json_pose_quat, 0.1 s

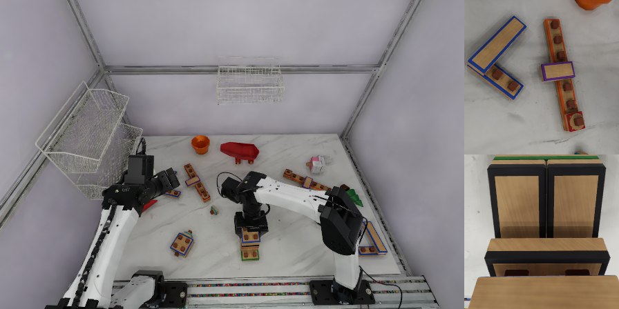R 167 -10 93, -26 -1 -97, 5 -100 0, 63. L 296 287 230, 64 -4 -77, 32 -89 31, 87. Camera -127 62 878, 65 -1 -76, -2 -100 0
{"right": {"position": [0.167, -0.010, 0.093], "rotation": [0.001, 0.991, 0.027, -0.131], "gripper": 0.063}, "left": {"position": [0.296, 0.287, 0.230], "rotation": [0.096, 0.917, 0.209, 0.327], "gripper": 0.087}}

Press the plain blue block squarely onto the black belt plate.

{"right": {"position": [0.169, -0.011, 0.088], "rotation": [0.003, 0.991, 0.027, -0.129], "gripper": 0.022}, "left": {"rotation": [0.096, 0.917, 0.208, 0.326]}}
